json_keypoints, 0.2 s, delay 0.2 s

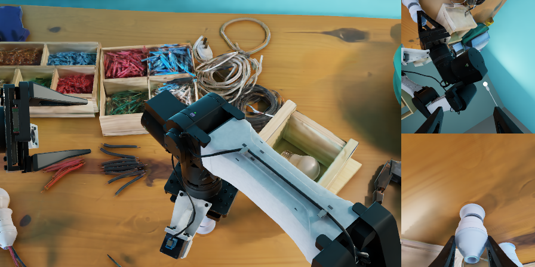R 362 -13 60, 2 -7 -100, 43 90 -6, 38. L 377 157 270, 26 -92 -28, 87 10 48, 61. Camera 30 18 792, 55 -3 -84, 1 -100 4
{"right": {"points": [360.6, -4.3, 179.9, 350.1, -39.3, 62.0, 374.9, 13.2, 58.5]}, "left": {"points": [345.1, 268.2, 303.9, 412.1, 161.6, 289.8, 341.4, 153.1, 251.1]}}

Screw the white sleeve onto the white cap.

{"right": {"points": [357.6, -4.1, 178.7, 354.2, -31.4, 59.5, 374.5, 11.3, 58.5]}, "left": {"points": [345.0, 268.1, 304.0, 412.6, 161.7, 290.0, 341.0, 153.1, 250.8]}}
